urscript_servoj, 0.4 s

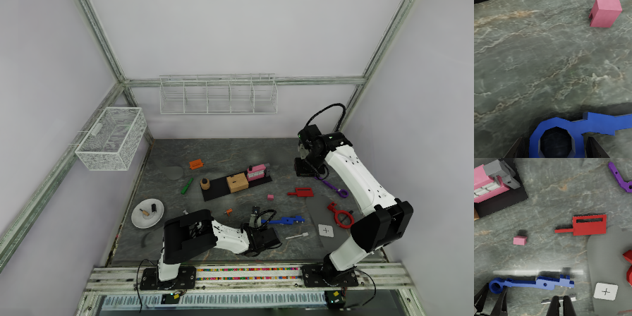R joints 17 95 98 -81 4 17, 326 -223 230, 23 -1 -97, -2 -100 1, 4. L joints -76 110 53 -8 -40 -59, 196 -38 18, 69 -15 -71, -15 -99 7, 52. Camera -114 58 871, 64 -2 -77, -2 -100 1
servoj([0.2969, 1.6508, 1.7183, -1.4126, 0.0750, 0.2956]) # right
rq_move(245) # right
servoj([-1.3195, 1.9220, 0.9325, -0.1409, -0.6960, -1.0305]) # left
rq_move(111) # left

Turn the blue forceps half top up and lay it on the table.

rq_move(244) # right
rq_move(173) # left
